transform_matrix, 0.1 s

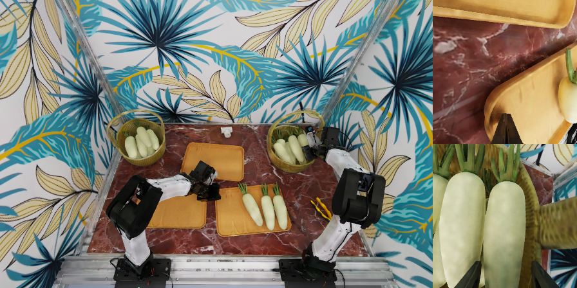R 486 -418 102, 63 -10 -77, 20 -94 29, 55. L 278 23 18, 7 -58 -81, -14 -81 57, 0. Camera -100 37 889, 62 0 -79, 0 -100 1
right matrix: 0.748 0.198 0.634 0.486 0.334 -0.937 -0.102 -0.418 0.574 0.288 -0.767 0.102; gripper: 0.055
left matrix: 0.988 -0.136 0.068 0.278 -0.071 -0.809 -0.584 0.023 0.134 0.572 -0.809 0.018; gripper: 0.000

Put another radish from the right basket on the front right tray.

right matrix: 0.751 0.184 0.635 0.485 0.329 -0.937 -0.118 -0.423 0.573 0.297 -0.764 0.092; gripper: 0.054
left matrix: 0.995 -0.096 0.038 0.267 -0.064 -0.858 -0.510 0.041 0.082 0.505 -0.859 -0.003
